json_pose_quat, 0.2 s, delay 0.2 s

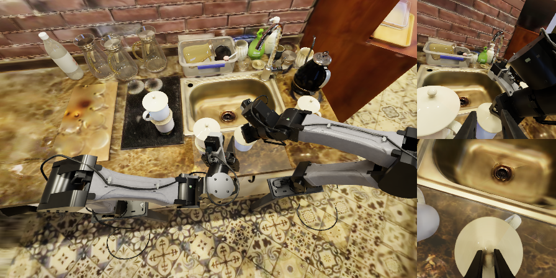R 215 -179 131, 50 15 -85, 28 -96 0, 15. L 123 -71 258, 91 -41 -5, -37 -87 32, 29. Camera -119 16 761, 45 -5 -89, -13 -99 -1
{"right": {"position": [0.215, -0.179, 0.131], "rotation": [0.038, -0.953, -0.139, -0.268], "gripper": 0.015}, "left": {"position": [0.123, -0.071, 0.258], "rotation": [0.251, 0.722, -0.035, 0.644], "gripper": 0.029}}

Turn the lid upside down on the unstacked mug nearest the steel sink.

{"right": {"position": [0.213, -0.179, 0.127], "rotation": [0.039, -0.955, -0.145, -0.254], "gripper": 0.000}, "left": {"gripper": 0.030}}
